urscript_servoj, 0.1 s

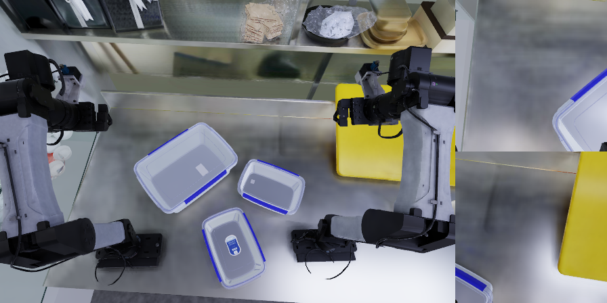R joints -12 77 98 -84 -6 -12, 276 -349 316, 47 1 -88, 2 -100 -1, 95. L joints 14 76 98 -85 7 12, 268 357 322, 47 0 -88, 1 -100 0, 95. Camera -120 13 837, 49 -2 -87, -3 -100 1
servoj([-0.2094, 1.3418, 1.7061, -1.4632, -0.1112, -0.2043]) # right
rq_move(0) # right
servoj([0.2479, 1.3231, 1.7112, -1.4797, 0.1160, 0.2080]) # left
rq_move(0) # left

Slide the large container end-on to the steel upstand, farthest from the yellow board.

servoj([-0.1699, 1.3166, 1.6732, -1.4515, -0.0978, -0.1807]) # right
rq_move(67) # right
servoj([0.2440, 1.3207, 1.6901, -1.4629, 0.1330, 0.2406]) # left
rq_move(108) # left
